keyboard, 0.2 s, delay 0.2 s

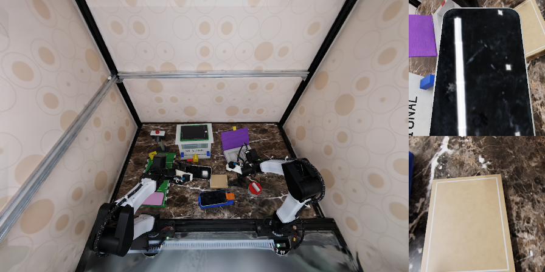R 149 843 392, -80 60 -5, 1 9 100, 94. L -85 763 386, 79 49 36, -6 65 -76, 71. Camera 887, 0 76 64, 100 0 0

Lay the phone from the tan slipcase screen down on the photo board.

R> a7 r19 w10 k5 e4 j4 L> d5 r15 w2 i8 e2 l1 x11
